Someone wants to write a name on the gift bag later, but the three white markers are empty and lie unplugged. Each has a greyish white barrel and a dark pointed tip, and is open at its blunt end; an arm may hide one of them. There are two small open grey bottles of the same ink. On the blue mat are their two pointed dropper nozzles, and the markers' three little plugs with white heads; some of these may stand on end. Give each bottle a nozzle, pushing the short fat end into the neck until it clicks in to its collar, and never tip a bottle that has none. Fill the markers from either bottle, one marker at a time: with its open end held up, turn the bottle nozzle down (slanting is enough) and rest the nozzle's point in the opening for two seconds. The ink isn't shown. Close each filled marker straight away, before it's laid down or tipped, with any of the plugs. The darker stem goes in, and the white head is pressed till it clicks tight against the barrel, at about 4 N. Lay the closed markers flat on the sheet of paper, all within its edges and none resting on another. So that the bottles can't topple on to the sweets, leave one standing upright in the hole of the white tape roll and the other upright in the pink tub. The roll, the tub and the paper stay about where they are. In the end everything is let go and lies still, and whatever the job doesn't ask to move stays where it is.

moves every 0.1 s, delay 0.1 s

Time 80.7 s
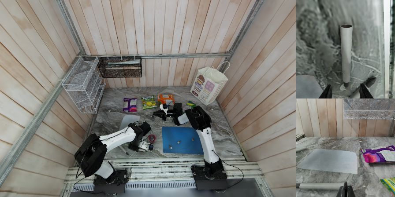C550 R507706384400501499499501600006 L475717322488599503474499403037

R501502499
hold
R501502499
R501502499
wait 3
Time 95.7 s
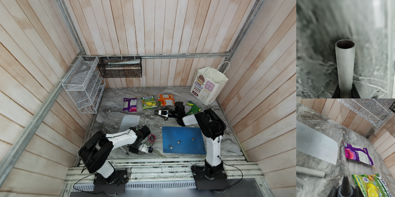C550 R510697381404517523509443581024 L474724320489599503475500403013

R513450498538497502490 L523461510503488479490
R514450497538497502490 L529467515501486478490
R514451497538498502490 L535471521501486476490
R514451497538498502490 L540472524501487474490
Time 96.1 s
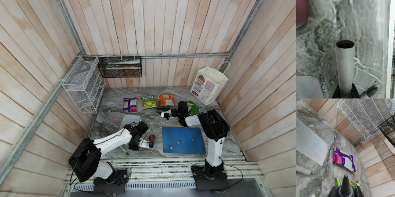C550 R514689380403509524508422562024 L480715324506600506487507401013

R514453497537499501490 L543471526502488472490
R515453496537499500490 L546468528503488471490
R515453495538499500490 L547466530503489470490
R515454495538500500490 L548464531503489469490
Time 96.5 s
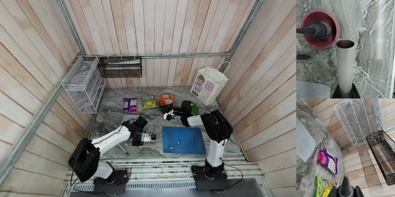C550 R517681380403502524508407537024 L489710330526596508500508400013

R515456495537500500490 L548463533502490468490
R515456495536501500490 L549462533502491468490
R515456495537501499490 L549461533502493467490
R515455495537502499490 L549459533503494467490
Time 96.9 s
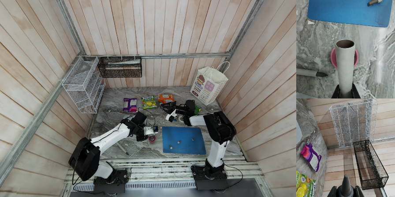C550 R520675379403496524507401513024 L498704336545588512512507401013

R515456494537502499490 L549457534503495467490
R516457494537503499490 L550455535503497467490
R516458494536503499490 L549453534504498466490
R516457494536503498490 L547452533504499466490
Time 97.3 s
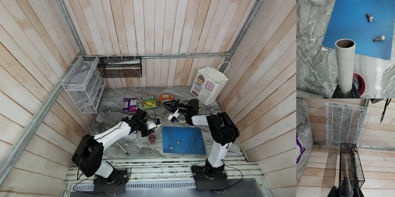C550 R524668378403490522506402481024 L510698344567573514520501402013

R516457494536504498490 L544453531504501467490
R515456494537504498490 L542455530505502468490
R515456495537504498490 L542457530505504468490
R515456496536504498490 L540456528506505469490
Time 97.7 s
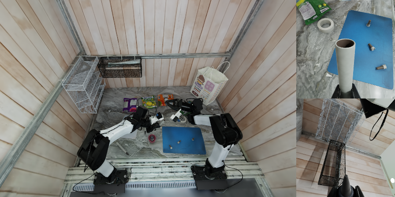C550 R527663377403487521503409458024 L519694350580558514521495402013

R512460497530504499490 L531459523507505475490
R510463497527504500490 L527458521508505478490
R508467496525503500490 L525458519509505480490
R508468496523503500490 L523461519509505481490
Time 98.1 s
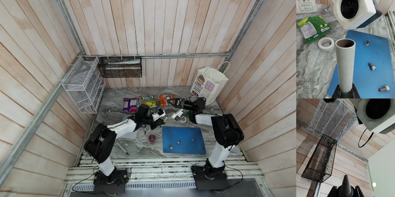C550 R529658377403484519501421439024 L527690356590541512517491402013

R508469497521503500490 L520466517508504484490
R507472498518504500490 L516469513507504486490
R505475496515503501490 L512470511507503488490
R503478495512503501490 L509472508507503490490
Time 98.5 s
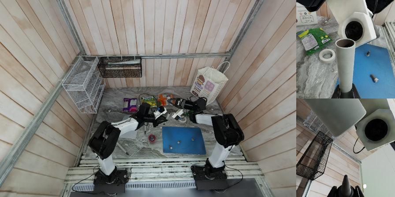C550 R530657376403483518500428431024 L531688358594533511515490402013

R502480493511503501490 L507474507507503492490
R502483493509503501490 L506476507507502493490
R501485493508503501490 L505478507507502494490
R501484494507503502490 L505479507507502494490
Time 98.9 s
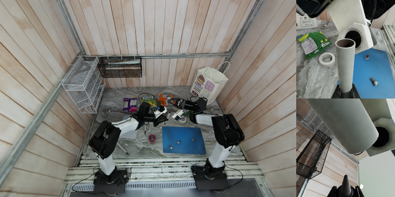C550 R530657375403483518499430429024 L532686359594531510514491401013

R502482496507503502490 L504481506506501495490
R503481497507503502490 L502488504504501496490
R504481498507503502490 L501495502
R504481498507503502490
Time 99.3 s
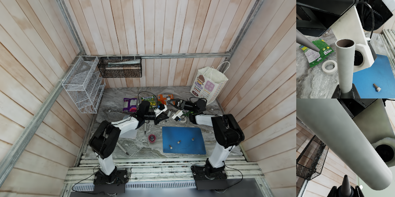C550 R529658375403483517500430428024 L533681360596526510512495401013

R504481499507503502490
R503483499506503502490
R503488501504503501490
R502494502502502501490
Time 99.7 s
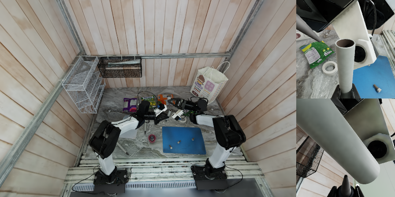C550 R530653374404480518500434425024 L533681360596526510512495401013

R501498503
R501500503
R500501502
hold
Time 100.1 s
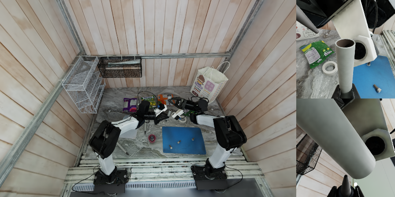C550 R530653374404480519499435424024 L533681360596526510512495401013

R500501498
R502502496
R502502494
R502503491
R502503488
R502502488
R502501491
R501501493
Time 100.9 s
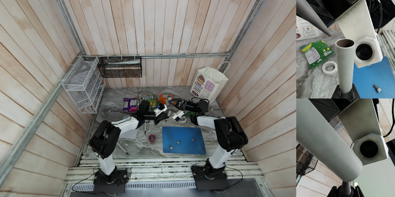C550 R530653372404480519499435424024 L533681360596526510512495401013

R501501495
R501502495
R501502496
R501502495
R500501496
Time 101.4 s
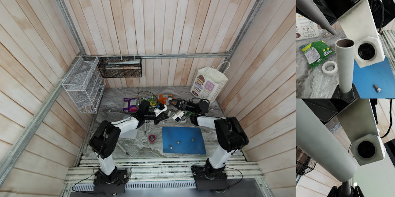C550 R530653371404480519499435424024 L533681360596526510512495401013

R500500497
hold
hold
hold
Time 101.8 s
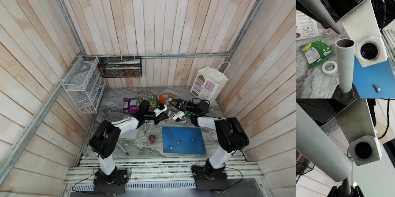C550 R531653370404480519499435424024 L533681360596526510512495401013

hold
R501503499
R501505498
R501507497
R501509496
R500510496
R500511497
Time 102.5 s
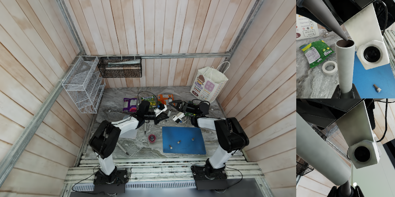C550 R531655369404480519499435424024 L533681360596526510512495401013

R500508499
R499506501
R499506502
R499507502
